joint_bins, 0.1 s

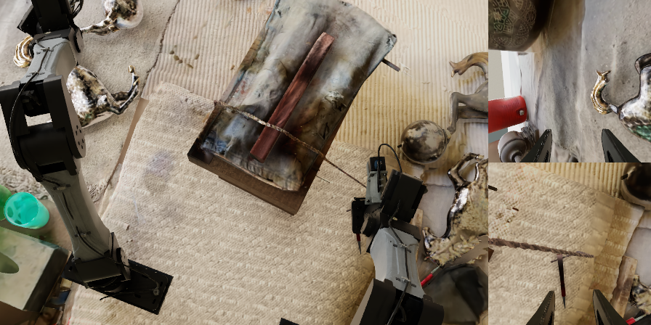R joints -1 92 38 -15 -3 -24, 314 -218 135, 38 5 -92, 36 -93 10, 39. L joints 32 127 87 -4 -28 51, 435 590 196, 28 74 -61, 2 -65 -76, 49. Camera 24 -43 1229, 25 9 -96, 35 -94 0

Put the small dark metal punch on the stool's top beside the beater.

125 132 125 134 125 126 106 128 128 128 128 128 128 139
